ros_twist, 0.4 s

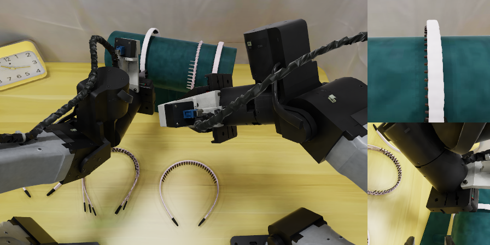R 203 -31 227, 32 78 -54, 79 9 61, 25. L 340 43 171, 93 -25 -26, -26 -97 3, 8. Camera -58 -21 592, 54 -4 -84, -4 -100 2

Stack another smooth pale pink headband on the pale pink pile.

right_twist: {linear: {x: 0.000, y: 0.000, z: 0.000}, angular: {x: 0.00, y: 0.00, z: 0.00}}
right_gripper: {position: 0.026}
left_twist: {linear: {x: 0.027, y: 0.107, z: -0.003}, angular: {x: 0.02, y: 0.01, z: 0.03}}
left_gripper: {position: 0.003}
